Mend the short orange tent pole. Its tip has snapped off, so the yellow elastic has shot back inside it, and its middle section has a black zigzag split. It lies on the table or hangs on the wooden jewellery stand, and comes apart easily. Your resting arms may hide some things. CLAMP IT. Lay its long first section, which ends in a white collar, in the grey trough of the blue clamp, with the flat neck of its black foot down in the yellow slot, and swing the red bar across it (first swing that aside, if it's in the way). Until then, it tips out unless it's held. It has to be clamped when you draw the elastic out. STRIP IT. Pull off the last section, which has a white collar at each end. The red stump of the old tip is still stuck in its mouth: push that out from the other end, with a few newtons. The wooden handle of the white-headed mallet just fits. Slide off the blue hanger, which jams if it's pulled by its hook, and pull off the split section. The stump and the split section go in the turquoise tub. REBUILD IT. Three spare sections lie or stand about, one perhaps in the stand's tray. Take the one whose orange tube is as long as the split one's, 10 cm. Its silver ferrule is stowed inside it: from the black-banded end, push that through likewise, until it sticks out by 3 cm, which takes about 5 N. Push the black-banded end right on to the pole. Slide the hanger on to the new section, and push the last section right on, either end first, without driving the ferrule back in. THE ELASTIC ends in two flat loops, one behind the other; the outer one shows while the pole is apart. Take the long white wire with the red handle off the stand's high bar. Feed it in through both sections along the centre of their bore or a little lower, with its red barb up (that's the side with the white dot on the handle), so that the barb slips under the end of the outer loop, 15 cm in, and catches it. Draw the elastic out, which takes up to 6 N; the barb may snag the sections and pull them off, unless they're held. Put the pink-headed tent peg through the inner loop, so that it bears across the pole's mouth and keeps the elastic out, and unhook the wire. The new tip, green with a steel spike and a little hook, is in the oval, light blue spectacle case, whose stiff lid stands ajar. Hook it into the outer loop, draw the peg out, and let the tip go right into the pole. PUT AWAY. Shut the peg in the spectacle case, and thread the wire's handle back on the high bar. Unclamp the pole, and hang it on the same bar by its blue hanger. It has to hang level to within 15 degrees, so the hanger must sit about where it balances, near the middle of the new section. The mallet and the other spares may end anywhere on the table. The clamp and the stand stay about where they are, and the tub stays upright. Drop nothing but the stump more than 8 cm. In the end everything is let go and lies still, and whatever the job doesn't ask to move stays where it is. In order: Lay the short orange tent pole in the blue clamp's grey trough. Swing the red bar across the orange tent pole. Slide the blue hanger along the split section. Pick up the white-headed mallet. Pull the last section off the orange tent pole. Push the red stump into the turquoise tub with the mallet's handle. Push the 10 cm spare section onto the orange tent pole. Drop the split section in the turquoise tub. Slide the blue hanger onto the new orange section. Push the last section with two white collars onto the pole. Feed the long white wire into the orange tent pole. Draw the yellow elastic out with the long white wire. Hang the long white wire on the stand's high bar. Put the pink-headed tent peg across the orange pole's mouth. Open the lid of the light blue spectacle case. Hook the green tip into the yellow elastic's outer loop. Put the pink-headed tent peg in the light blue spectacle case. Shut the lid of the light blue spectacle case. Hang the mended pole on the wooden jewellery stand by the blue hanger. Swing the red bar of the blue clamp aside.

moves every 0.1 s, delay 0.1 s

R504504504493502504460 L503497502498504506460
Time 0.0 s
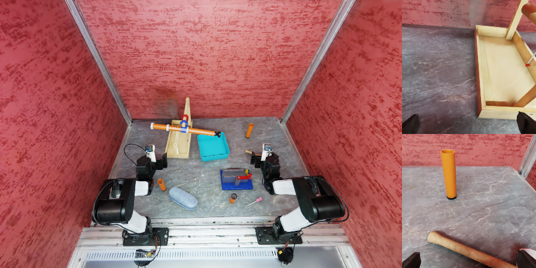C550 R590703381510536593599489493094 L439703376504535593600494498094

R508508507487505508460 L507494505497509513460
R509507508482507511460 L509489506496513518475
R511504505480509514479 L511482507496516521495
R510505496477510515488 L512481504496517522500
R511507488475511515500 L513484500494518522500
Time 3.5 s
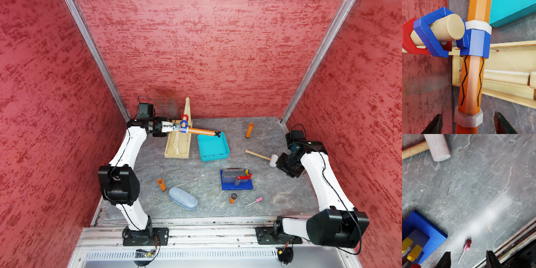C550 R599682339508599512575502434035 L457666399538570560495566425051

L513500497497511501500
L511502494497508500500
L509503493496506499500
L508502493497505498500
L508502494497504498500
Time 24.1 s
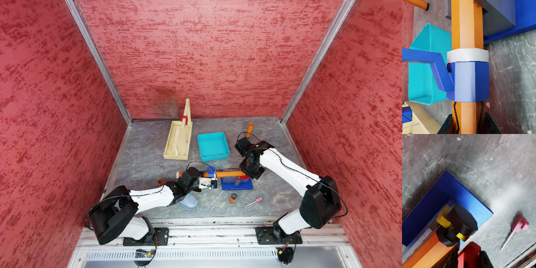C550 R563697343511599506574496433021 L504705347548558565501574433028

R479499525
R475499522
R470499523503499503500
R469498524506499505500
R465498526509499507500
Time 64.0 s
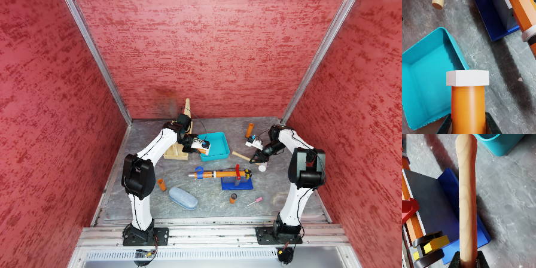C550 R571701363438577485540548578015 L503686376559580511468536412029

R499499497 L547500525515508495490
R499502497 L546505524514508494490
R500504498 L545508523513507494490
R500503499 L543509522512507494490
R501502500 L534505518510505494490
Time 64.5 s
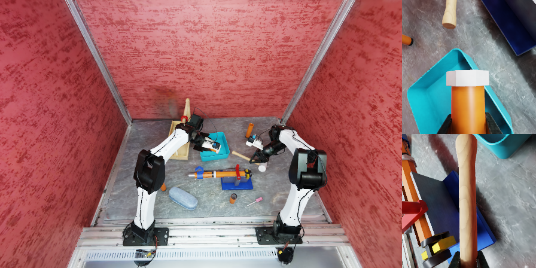C550 R571700362437576485540549577015 L518692383562577513461545420029

L529503515509504494490
L526500513508504494490
L527500513508504494490
L527501510507504494490
L524501507506504495490
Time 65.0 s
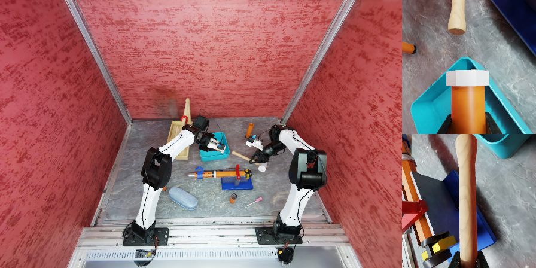C550 R571700362437576485540549577015 L524696386564575513459549423029

L522499506506503495490
L520497507506503494490
L520497507506503494490
L520498507506503494490
L520498506505503495490
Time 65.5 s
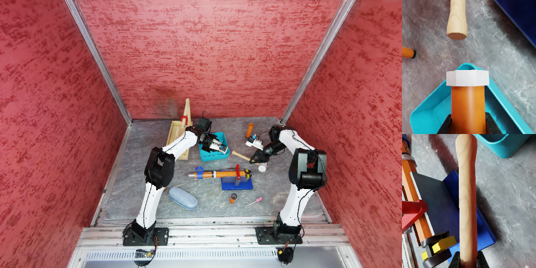C550 R571700362437576485540549577015 L527699387565575514458551425029

L518496504505503495490
L516493504505502495490
L514492504504502495490
L513492504504502495490
L513492503504502495490
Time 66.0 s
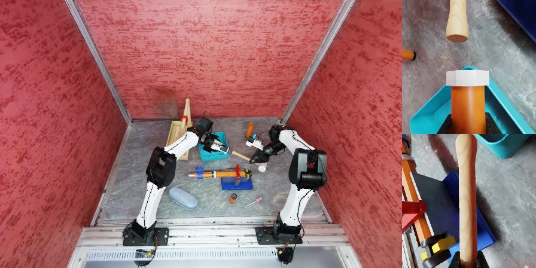C550 R571700362437576485540549577015 L529700388566574514457552426029

L512493502504502496490
L511494502503502496490
L508496501502501497490
L504498501
L501499501
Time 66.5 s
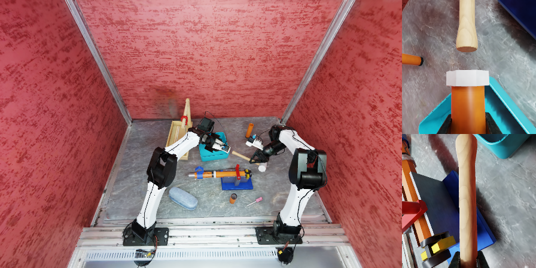C550 R571700362437576485540549578015 L532698388569571515458556429029

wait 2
L499502499
L499502499
L499502499
L499502499
L499502499
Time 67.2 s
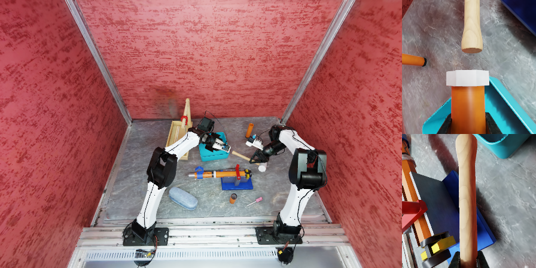C550 R571700362437576485540549578015 L532698389569571516458557429029

L499502499
L499502499
L499502499
L499502499
L499502499
L499502499
L499502499
L499501499
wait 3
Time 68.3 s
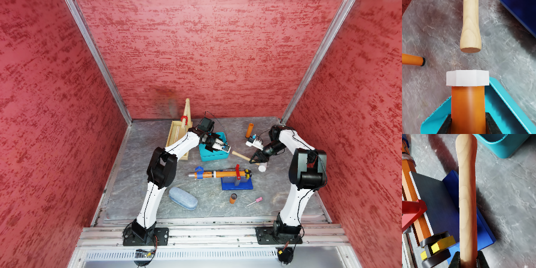C550 R571700362437576485540549578015 L532698388569571515458556428029

hold
R502501504500499500490
R505502507
R505501507
R501498507500499499490
R497495505
R494494505
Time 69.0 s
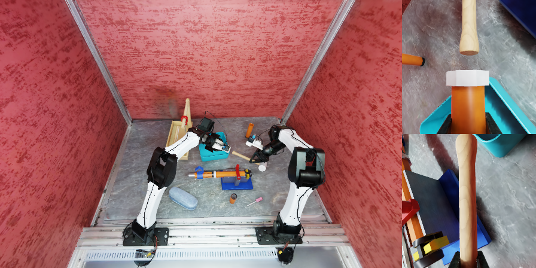C550 R572702364438577485540548578015 L532698388569571515458556428029

R492496504
R490496503
R490496503
R493496504
R496496505
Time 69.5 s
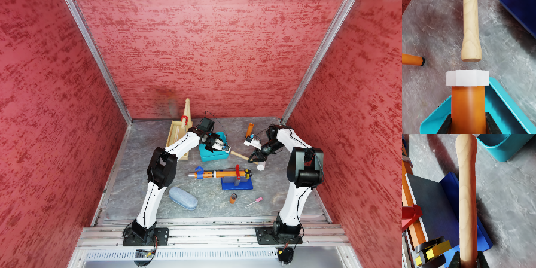C550 R569702364438577483539549578015 L532698388569571515458556428029

R497496505
R498496505
R498496505
R498496505
R498497504
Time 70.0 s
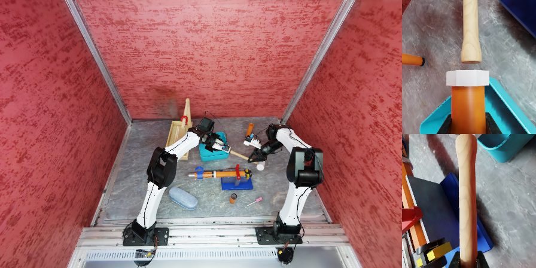C550 R569701365438577484540548578015 L532698388569571515458556428029

R498498502
hold
hold
hold
hold
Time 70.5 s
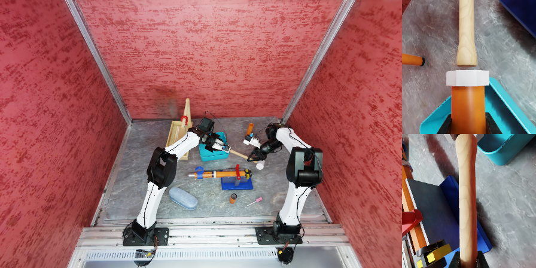C550 R568701365438577484540548578015 L532698388569571515458556428029

R499500500
R498500499501499500490
R498500499
hold
hold
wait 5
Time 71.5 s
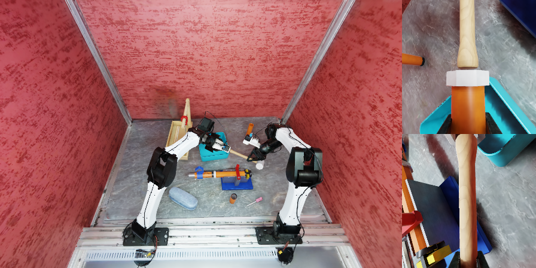C550 R568701365438577484540548579015 L532698388569571515458556428029

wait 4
R500498500
hold
R499498499
R499498499
hold
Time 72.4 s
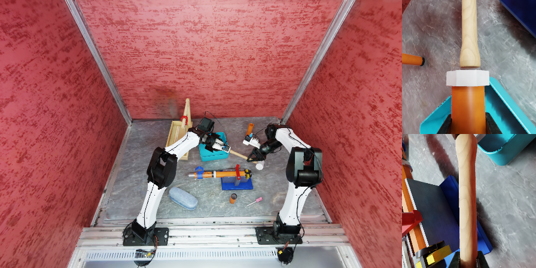C550 R568701365438577484539548578015 L532698388569571515458556428029

R499497501
R498498502
R497499502
R497499503
R497499503
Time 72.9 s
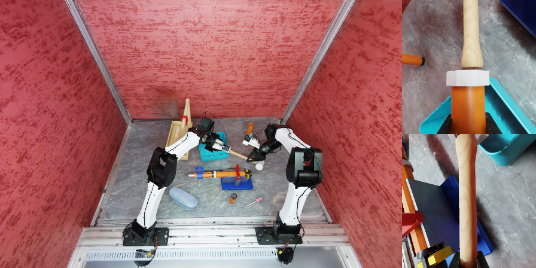C550 R567701365438577484539548579015 L532698388569571515458556428029

R497499504
R497498504
R497498505
R497498506
R495498507
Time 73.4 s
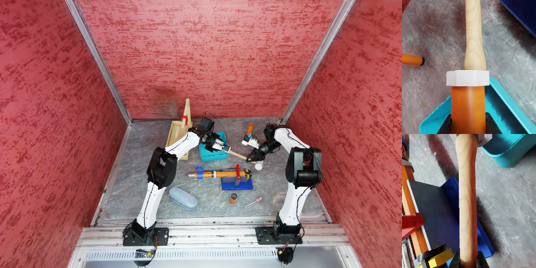C550 R567701365439577483539548579015 L532698389569571515458556428029

R493498508
R491498510
R491498510
R490498510 L501499499
R500500500500500500490 L502499498
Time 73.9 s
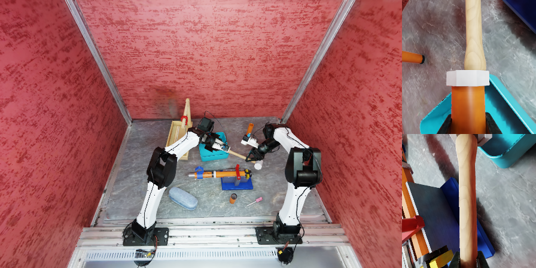C550 R566701365440578483540548578015 L531698389568572516459556428029

R500500500 L502499497
L503499497
L503499498
R503500500 L502499498
R506500500 L503499498
R507500499500501502490 L502499498
R508499499 L502499498
R509499498500501503490
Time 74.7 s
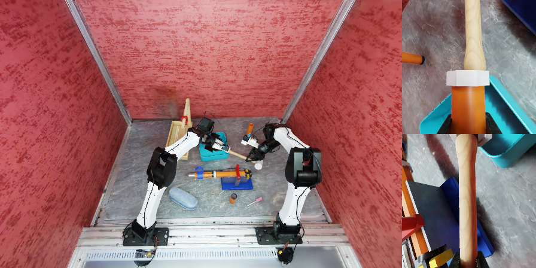C550 R567701365440578483539547579015 L532698388568571515458556428029

R507499499
R505499499 L498500502
R502499498 L496501504
R501499498 L496501505
R502499498 L496501504
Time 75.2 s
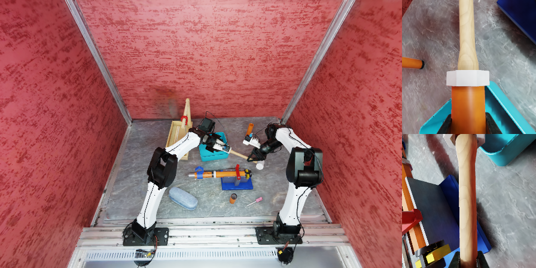C550 R568701365439578484538547580015 L533698387569571514458556428029

R502499498 L497501503
R502499498 L498501503
R501500498 L498501502
L498501502
L498501502
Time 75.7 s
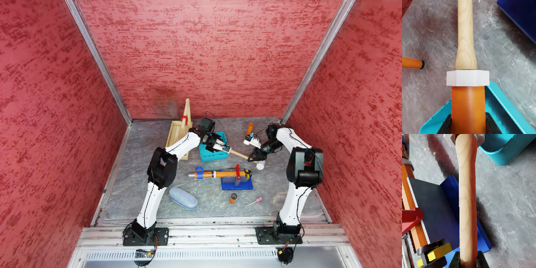C550 R569700365438577484539548579015 L533698387569571514458556429029

L498501502
L498501502
L498501501
L498501501
hold
hold
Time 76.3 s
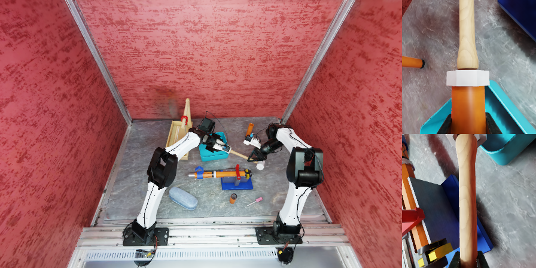C550 R569700365438577484539548579015 L533698388569571515458556429029

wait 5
R498500499499501499490
R497501497498502497490
R498500498499503497490
R501499500500503498490
R501498503502501498490
R501498504503500498490
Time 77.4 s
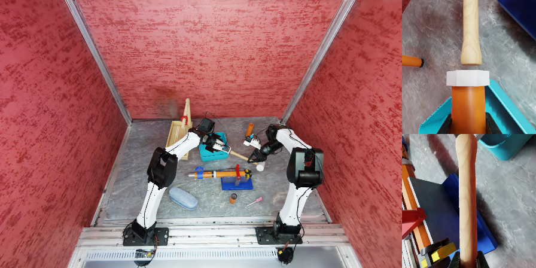C550 R568701363438576483541551576015 L533699388569571515458556428029

R501499504503500498490
R501499504503500498490
R501498503503500498490
R501498502
hold
hold
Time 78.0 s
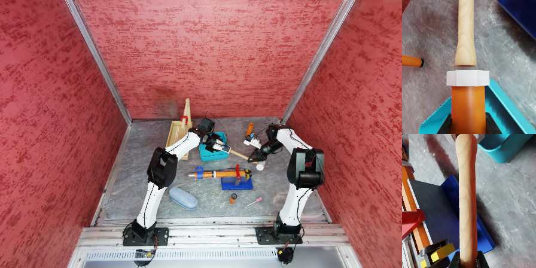C550 R569700364438577485542548577015 L533699388569571515458556428029

R500502500
R500502500
hold
hold
hold
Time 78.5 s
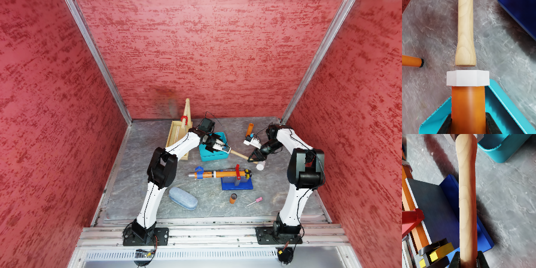C550 R569700364439578485542548577015 L533699388569571515458556428029

hold
R498500499
R496500499499499500490
R496500499
R498500499
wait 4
R501500501
R501500502
hold
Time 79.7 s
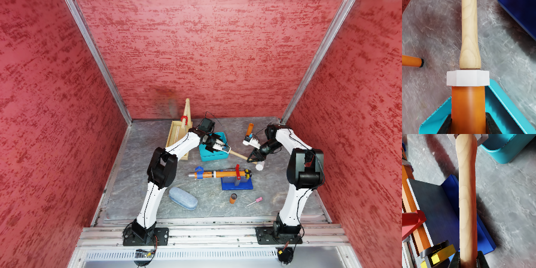C550 R568700364439578484542548577015 L533699388569571515458556428029

R500500502
R499501502
R499502502
R498502503
R497502503
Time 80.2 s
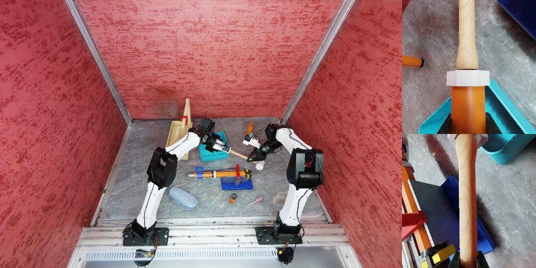C550 R568700364439578485542548577015 L533699388569571515458556428029

R497502503
R496502502
R494503502
R493503502
R491502504
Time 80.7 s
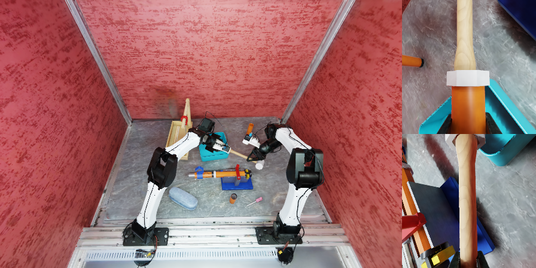C550 R567700365440578485542548577015 L533699388569571515458556428029

R491502506
R490502507
R490502507
R490502507
R490502508
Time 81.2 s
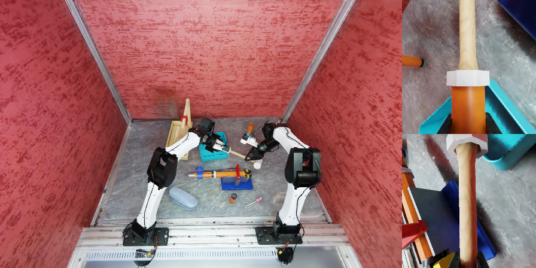C550 R564700366440578484542548577015 L533699388569571515458556428029

R489502509
R489502509
R489502509
R489502509
R489502509
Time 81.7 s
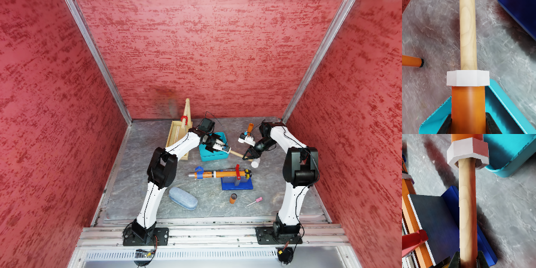C550 R562700367441579483543548576015 L533699388569571515458556428029

R489502509
R489501509
R489501509502500502490
R488501510502500502490
R488501510502500502490
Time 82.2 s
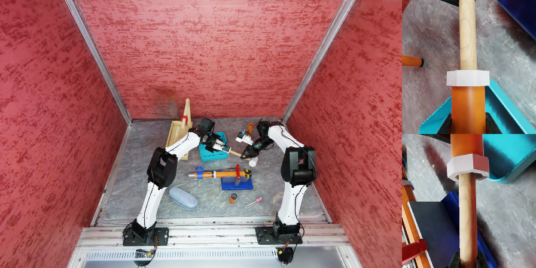C550 R559700369441579483543548576015 L533699388569571515458556428029

R488502510502500502490
R488502510502500502490
R488502510502500502490
R488501510502500503490
R488501510502500503490
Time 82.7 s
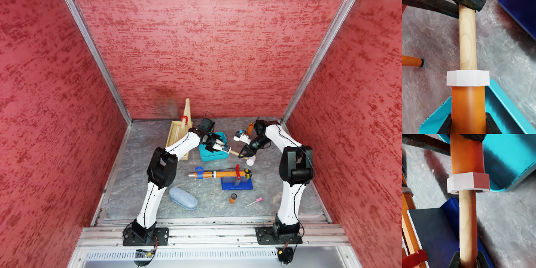C550 R556700371441579484543548577015 L533699388569571515458556428029

R488501510502500503490
R488501510502500503490
R488500509502500503490
R488500509502500503490
R490500508502500503490
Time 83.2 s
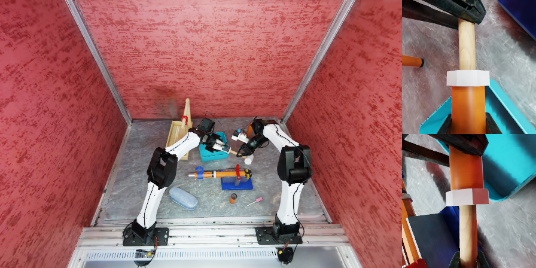C550 R554700372441579484543548577015 L533699388569571515458556428029

R492501507501500503490
R493501506501500503490
R494501505501500503490
R494501504
R494501504501500503490
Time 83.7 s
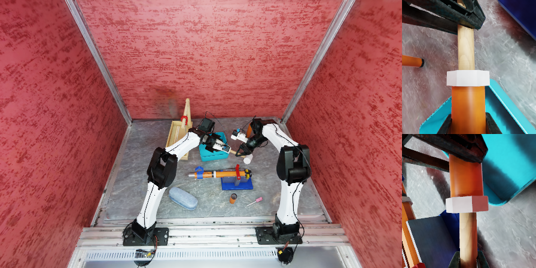C550 R553700373441579484543548577015 L533698388569571515458556428029

R495501504
R496500504
R498500503
R499499502
hold
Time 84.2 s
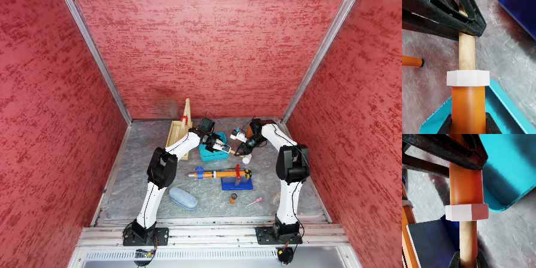C550 R552700374439578484542548577015 L533698388569571515458556429029

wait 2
R497499503502499500490 L503499497499502499490
R494498504503499501490 L505499495
R493497505503499502490 L506498493499503498490
R493497506502500502490 L507498493499503498490
R493497506502500502490 L507499493498503498490
R493497505 L507500493498503498490
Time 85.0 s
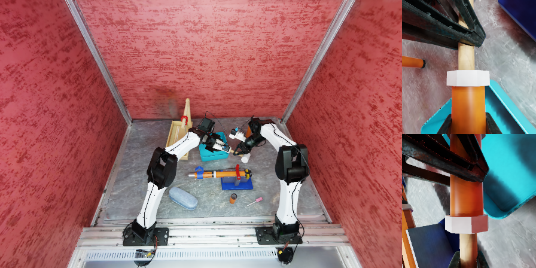C550 R550700375439578485541547578015 L533698388569570515458556429029

R492498505 L507500493498503498490
R491498506 L507500492498503498490
R492498505 L508500492498503498490
R494498504 L507500492498503499490
R497498502 L507501493498503499490
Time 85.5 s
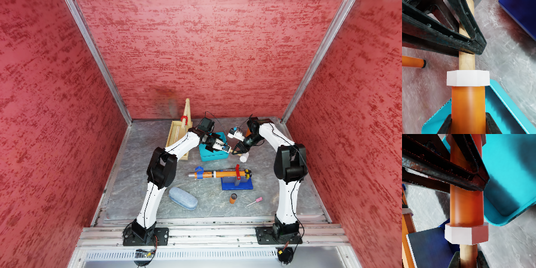C550 R548700376439578485541547578015 L533698388570570514458556429029

R497498502 L506501493499503499490
R498498502 L504501496
R499499502 L499502500
R499499502 L499502501
R499499502 L499502501
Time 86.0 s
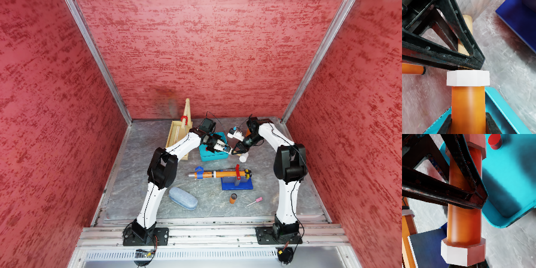C550 R548699376438577485541548578015 L535697386571569512457556429029

R499499502 L499502501
R499499502 L499502501
R499499502 L499502501
R500499502 L499502501
R500499502 L499502501
R500499502 L499503501
L499503500
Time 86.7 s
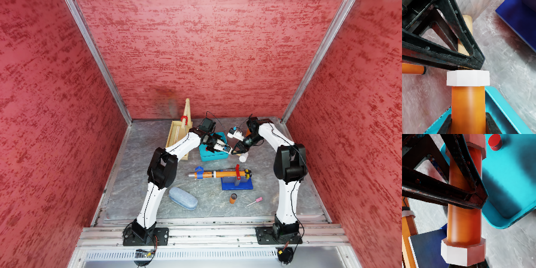C550 R547699376438577486540547578015 L535697386571569512457557430029

L500503500
L499503500
L500503500
L500503500
L500503500
L500503500
L500503500
L500503500
L500503500
L500503500
L500502500
L500503500
L500502500
L500503499
R501502499499501499490 L494504505500497502490
R502504497498502498490 L487505511500495503490
R508505494 L488505511500495503490
R515505491498502499490 L490505508500496503490
R519505486496500499490 L491505506500496503490
R525502483496499497490 L492503506500497503490
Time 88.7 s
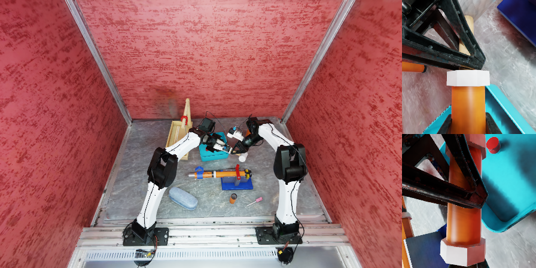C550 R547701377437576487539547579015 L534698387571569513457557430029

R528498481495499495490 L491501506501496502490
R531497479494500494490 L490501507500496503490
R532498476494502494490 L489502506500496503490
R530498474494503494490 L491501504500497503490
R529499473494503495490 L494501502
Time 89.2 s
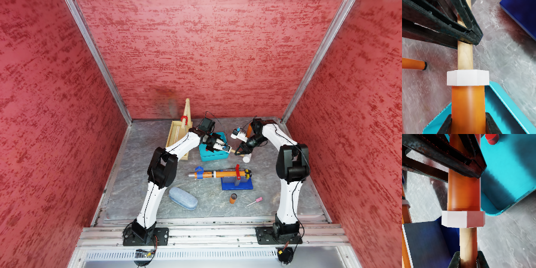C550 R554701375437576486538546580015 L533698389570570515458557429028

R527500474495503496490 L498500500
R531501472495502496490
R535500469494502496490 L500498500
R538500468494502496490 L501497500
R539500466494501496490 L502497499
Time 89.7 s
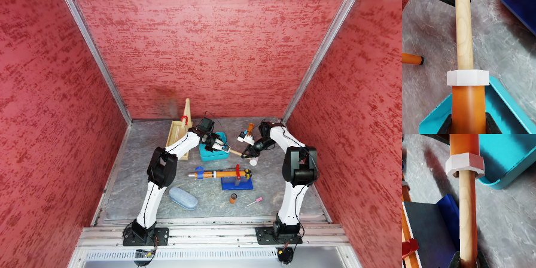C550 R563701370437577488539545580015 L532699389568571515458555428028

R531495467494501495490 L502497499
R522491468495500495490 L502497499
R505484469495500494490 L502496499
R492480467495499494490 L504495501502501498490
R487480467494499494490 L490487501501498498490
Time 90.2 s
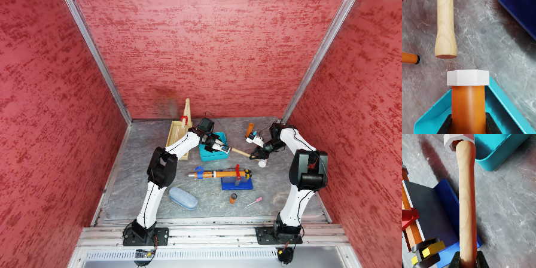C550 R570696367439579494542538583015 L531700388567573514458553427028

R487484468492500495490 L477480500500495499490
R491488469491501495490 L465473500499493499490
R497496471489502495490 L472470503501493498490
R497496471489502495490 L471469501501493498490
R495494470490503495490 L470475495498492499490
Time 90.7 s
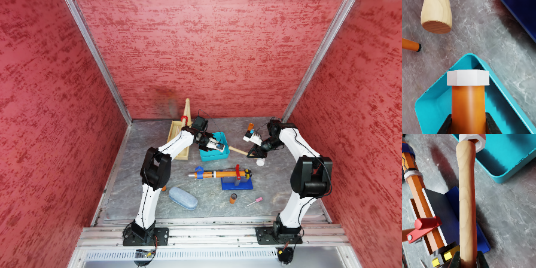C550 R565689365441580497541533585015 L521694388566573518463553424028

R493491469491502495490 L463478491496491500490
R495494470491502495490 L471482494497493500490
R496495471491502495490 L469481494498492500490
R496497471491503494490 L468482490497492500490
R493496470491503494490 L462482485496490500490
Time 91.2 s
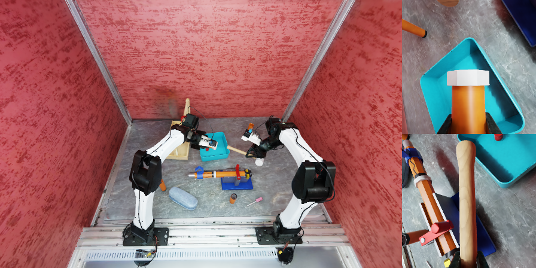C550 R562685362442581499541530586015 L509688384564574521469549418028

R496498473492503494490 L471483491497492500490
R496499474492503494490 L471483490498491500490
R496500474492503494490 L469486487497491500490
R494500473493503493490 L462488481495490501490
R497501475493503494490 L470488488497492501490
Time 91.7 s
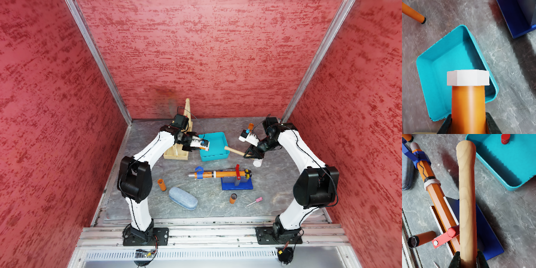C550 R557681359444583501541527587015 L496683378561576524478545413028

R497501476494503493490 L471487486498491500490
R497502477495503493490 L470491482497491500490
R493502475495503492490 L463493476495489501490
R497503477495503493490 L472492485497491501490
R497502478496504493490 L472495485497490501490
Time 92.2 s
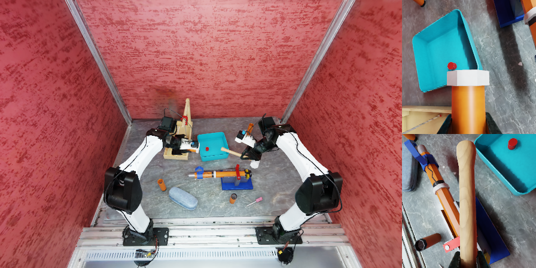C550 R552677355446584503541523588015 L483679371557577528489542410028

R496503478496505493490 L469502483495489500490
R494503478497504492490 L466506482493488501490
R492502477498504493490 L462509488493486500490
R493502478499505492490 L463512494493486500490
R497505480498506493490 L467516496493488500490
